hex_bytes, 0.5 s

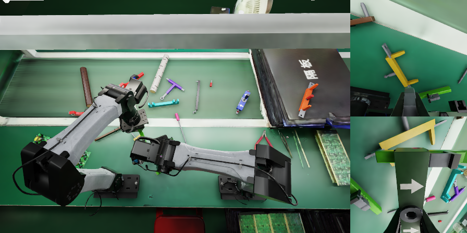R -65 664 144, -12 90 41, -31 -43 85, 26. L -162 648 213, 5 99 -9, 94 -2 33, 14. Camera 773, -1 92 38, 100 2 0

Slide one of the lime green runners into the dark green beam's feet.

8459397BA6DF84F8EFFFF64F7968AC85E6EE805FFF
